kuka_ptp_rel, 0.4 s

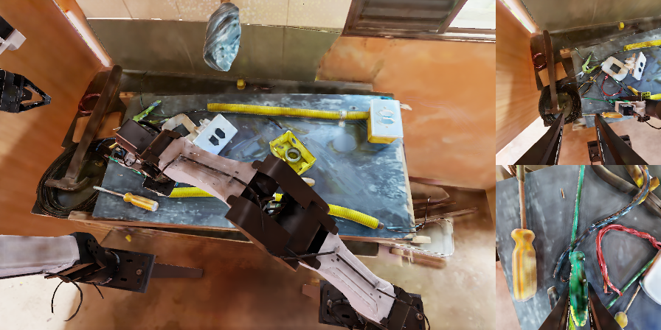R joints 64 139 115 -43 -6 -14, 227 216 25, 7 40 -92, 98 -18 -1, 24. L joints 31 83 92 -78 18 37, 288 412 260, 44 -8 -89, -17 -99 1, 45. Camera 30 -72 638, 39 11 -91, 14 -99 -6

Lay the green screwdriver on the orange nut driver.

R: PTP_REL {A1 0.01, A2 0.07, A3 0.20, A4 -0.04, A5 0.02, A6 0.01}
R: GRIP(12.7)
L: GRIP(45.5)
